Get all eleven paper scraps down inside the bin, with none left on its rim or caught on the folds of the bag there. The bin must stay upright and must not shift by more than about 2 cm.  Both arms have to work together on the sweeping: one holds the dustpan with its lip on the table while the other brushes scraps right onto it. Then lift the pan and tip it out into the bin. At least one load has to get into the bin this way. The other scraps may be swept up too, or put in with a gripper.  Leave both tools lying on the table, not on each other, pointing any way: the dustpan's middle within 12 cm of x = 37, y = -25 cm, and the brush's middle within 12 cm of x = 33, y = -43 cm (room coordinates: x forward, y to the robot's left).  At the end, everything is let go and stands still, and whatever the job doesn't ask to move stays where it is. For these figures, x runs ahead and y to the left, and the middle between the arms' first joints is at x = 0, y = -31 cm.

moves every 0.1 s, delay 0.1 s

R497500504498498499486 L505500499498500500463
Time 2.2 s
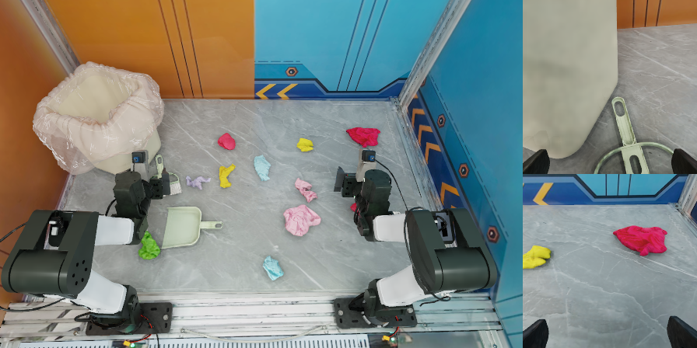C558 R572693376505540592600498495093 L417694375489539591599510507092

R494500508496495498486 L509500497496501499463
R487499517492491497492 L519498495493502499480
R482498524489486495500 L524494495491502498500
R477502527485483494500 L529491496489501498500
R475508524482481493500 L529494496486501498500
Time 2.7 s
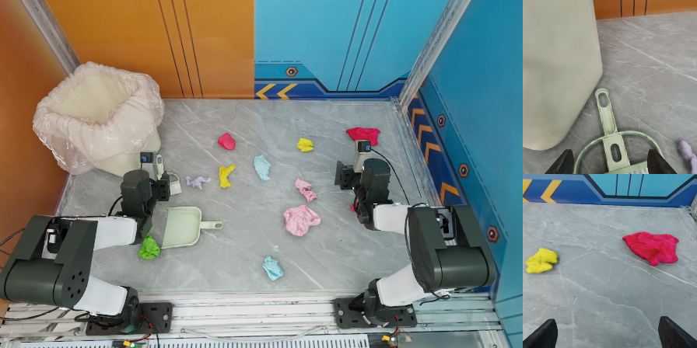C558 R569691382499544590600496503079 L424694374493546589599510502056

R473513521479480493500 L529500495482500499500
R472515519478479492500 L527503494480500499500
R471514517477478492500 L528503494479501500500
R472514515477478492500 L528504493478501500500
R473515512477478493500 L530507493476502501500
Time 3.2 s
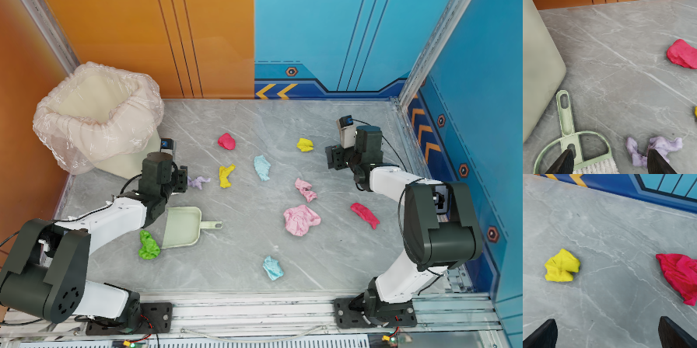C558 R560690396485561578596490526079 L439690376500560580600507495056

R474516510478479493500 L531511492473502502500
R475518507478479493500 L533513491472503502500
R475518504478479493500 L534513490471503502500
R478519501478480494500 L536515488470504501500
R480519498479481494500 L535517487470504501500
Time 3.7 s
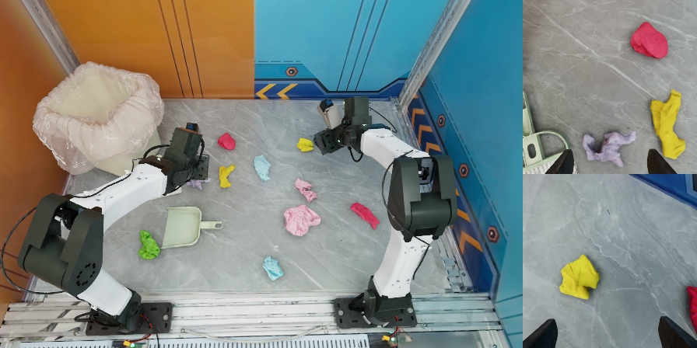C558 R552691407476577559587490549079 L455688379503578562599505489056

R486518492483485496500 L523517484476503501500
R489519488484487497500 L517520483479502502500
R491518486485488497500 L513520483481502502500
R492516490486489498500 L516518488483502502500
R492514490488490498500 L516516489485502501500
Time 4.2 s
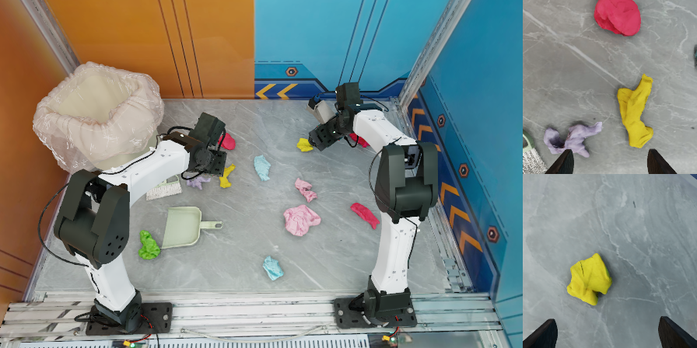C558 R548695409473586543578493563079 L465693379505590543599502483056

R492512488490492499500 L510512489487501501500
R493510488491493499500 L507511489489501501500
R493509489492494500500 L504511490491501501500
R494509491493495500500 L505512491491501501500
R494509491493495500500 L505512491492501501500
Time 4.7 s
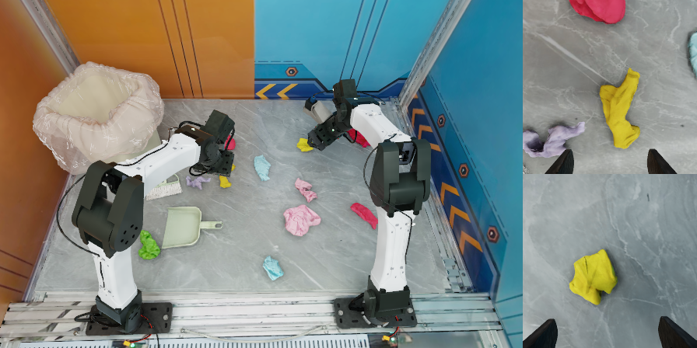C558 R548697409472589536573496568079 L469696378506594535598501482056

R494509491493495500500 L506512493492501501500
R494509492493495501500 L506511492492501501500
R494508492494496501500 L504508493493500501500
R494507491494496501500 L502506492494500501500
R494506491495497501500 L500505491495500501500
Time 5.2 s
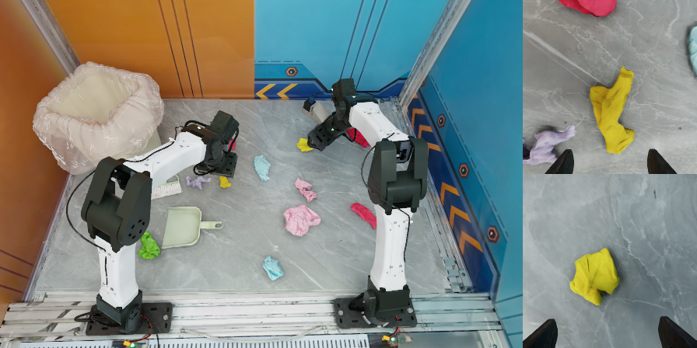C558 R547698409472590533572497570079 L471699378506595531598500481056

R494505492495497501500 L500504492495500501500
R494505492496497501500 L500504492495500501500
R495505494496498501500 L500504492495500501500
R497504495497499501500 L500504493496500501500
R499502497 L499503495
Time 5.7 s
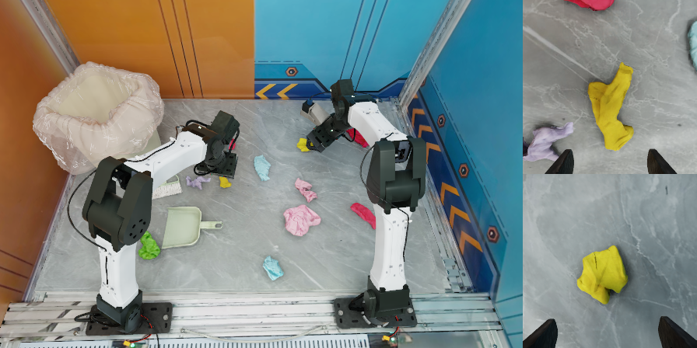C558 R546699407471591529570500571079 L472699377506596529598500481056

L499502497
hold
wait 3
R497500504501499500500 L500500504503498499500
R494500507501498500500 L501500507505497499500
R489508512501496500500 L501504513509494498500
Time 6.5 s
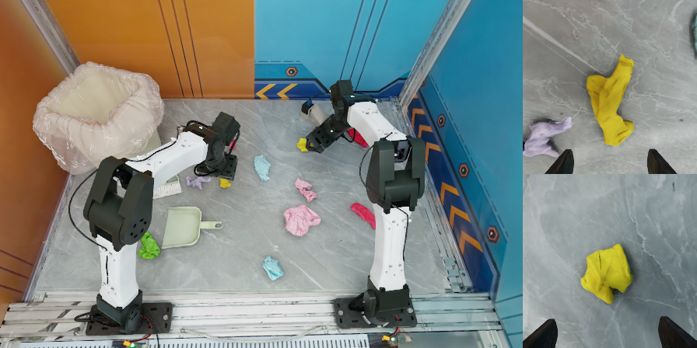C558 R546699407470591528570501572079 L472700376505596527598500481056

R484517513500494500500 L501509516513491498500
R487524508499495500500 L499518514511491499500
R491525503499497499500 L499519513510493500500
R496519501 L500517513509495499500
R498515503 L498517510507497500500
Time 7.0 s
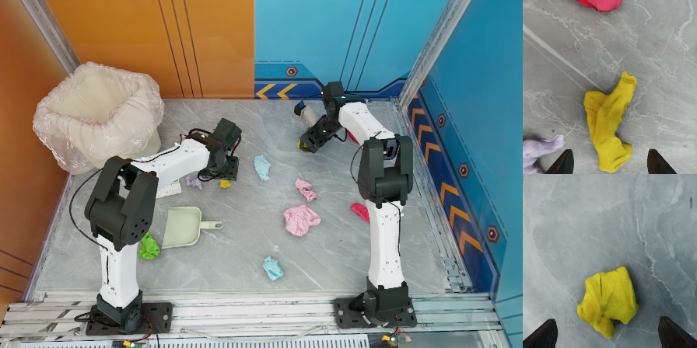C558 R541705411469591526566501575079 L473705379506594535599498488056

R499515502501499500500 L497516507505497501500
R500516501 L498513506505498501500
R500517500 L498511505504498501500
R500516499 L497512503503499501500
R500516499 L497512502503499502500
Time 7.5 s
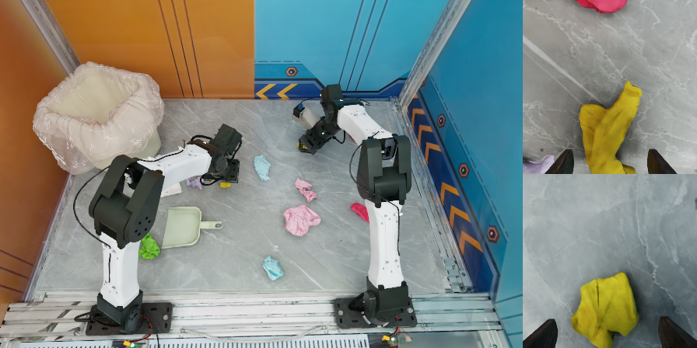C558 R541708412469591527565500576079 L473710381506592538599498490056

R500515499 L496512501502499502500
R500513500499500500495 L496510501502499502495
R500510499499500500495 L496507501502499502495
R500509499500500500494 L496505501502499502494
R500505500500500500494 L495505500502499502494
